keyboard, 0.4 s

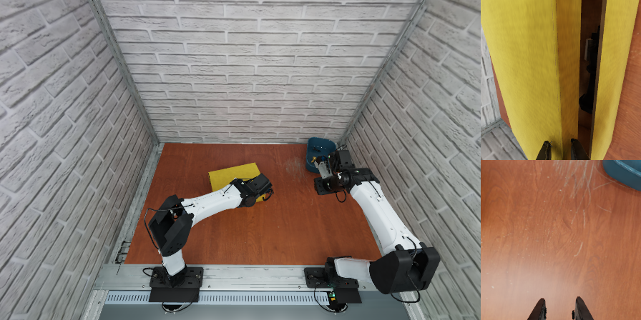R 335 696 423, -7 91 41, 98 -1 18, 25. L 6 761 438, -15 77 62, 17 64 -75, 14. Camera 901, 1 78 63, 100 -1 0

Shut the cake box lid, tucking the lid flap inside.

L> d1 f15 s2 i5 j1 x2
